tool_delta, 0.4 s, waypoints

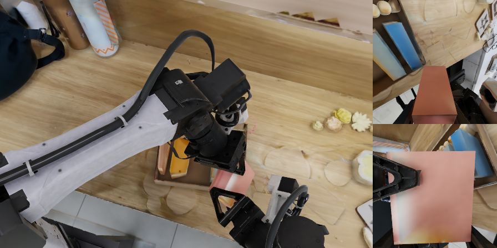R 74 560 64, -52 53 67, 50 82 -28, 77. L 88 544 129, 49 82 -29, 75 -56 -34, 41. Camera 704, 0 93 38, 100 0 0

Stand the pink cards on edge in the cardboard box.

R499500500500499500459 L499503500498499500459
